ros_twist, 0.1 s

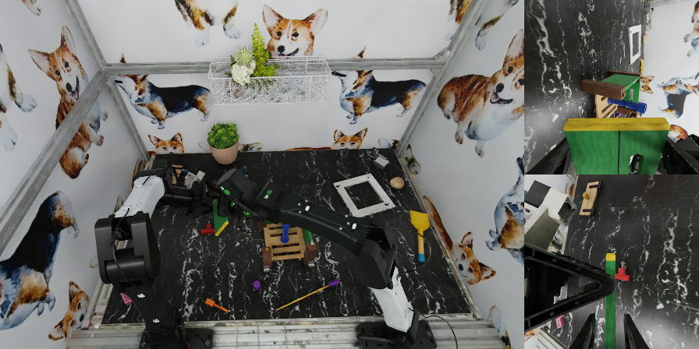R 324 168 206, 47 51 -72, 15 -85 -50, 27. L 360 200 180, 14 -86 -50, 2 -50 87, 82. Camera -130 61 891, 64 -1 -76, -3 -100 -1

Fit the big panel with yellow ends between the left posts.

right_twist: {linear: {x: 0.000, y: 0.000, z: 0.000}, angular: {x: 0.00, y: 0.00, z: 0.00}}
right_gripper: {position: 0.000}
left_twist: {linear: {x: 0.000, y: 0.000, z: 0.000}, angular: {x: 0.00, y: 0.00, z: 0.00}}
left_gripper: {position: 0.040}
